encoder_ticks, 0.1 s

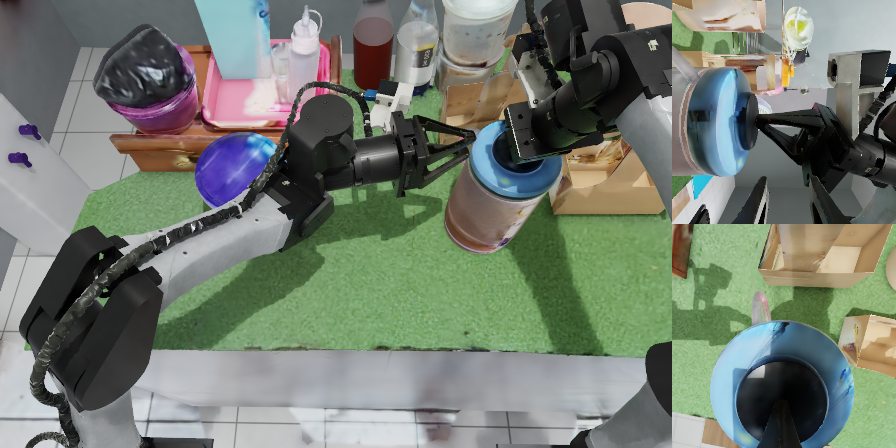R joints 12 103 110 -77 0 0, 389 -222 236, 33 8 -94, 22 -98 0, 0. L joints -40 113 80 32 38 -90, 368 -136 264, 20 -98 -2, 2 -2 100, 31. Camera 4 -4 783, 44 4 -90, 2 -100 -4
2190,3220,3301,1172,2047,2047,0,1594,3339,2953,2415,2484,1029,31

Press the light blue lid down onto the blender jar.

2190,3255,3284,1105,2047,2050,0,1594,3339,2953,2415,2484,1029,32
